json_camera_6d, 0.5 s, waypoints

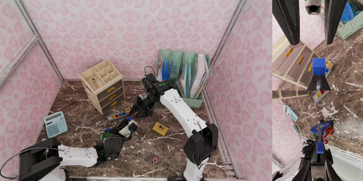R -12 120 756, -63 57 52, 76 57 30, 33. L -57 164 805, 26 -66 70, 73 61 30, 9. Camera 912, -1 -63 -77
{"right": {"position": [-0.012, 0.120, 0.756], "rotation": [0.121, -0.586, 0.801, 0.763, 0.571, 0.303], "gripper": 0.033}, "left": {"position": [-0.057, 0.164, 0.805], "rotation": [0.628, -0.439, -0.643, 0.735, 0.606, 0.304], "gripper": 0.009}}

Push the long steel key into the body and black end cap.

{"right": {"position": [-0.012, 0.120, 0.756], "rotation": [0.121, -0.586, 0.801, 0.763, 0.571, 0.303], "gripper": 0.034}, "left": {"position": [-0.051, 0.152, 0.793], "rotation": [0.582, -0.392, -0.712, 0.762, 0.568, 0.310], "gripper": 0.000}}
